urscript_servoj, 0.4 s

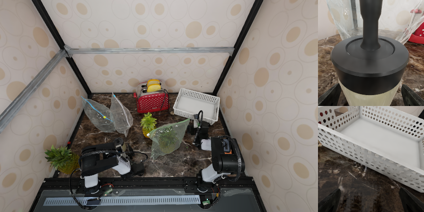R joints -2 89 23 36 1 -12, 378 -330 58, 85 -6 -52, 4 -98 18, 93. L joints -72 110 29 -24 -81 -106, 215 188 36, 92 37 -15, 38 -93 1, 93. Camera -128 -53 883, 64 -1 -77, -1 -100 1
servoj([-0.0435, 1.5596, 0.4095, 0.6287, 0.0249, -0.2163]) # right
rq_move(0) # right
servoj([-1.2486, 1.9226, 0.5038, -0.4218, -1.4123, -1.8568]) # left
rq_move(0) # left

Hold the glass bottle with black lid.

servoj([-1.2391, 1.9032, 0.4819, -0.3673, -1.4371, -1.8000]) # left
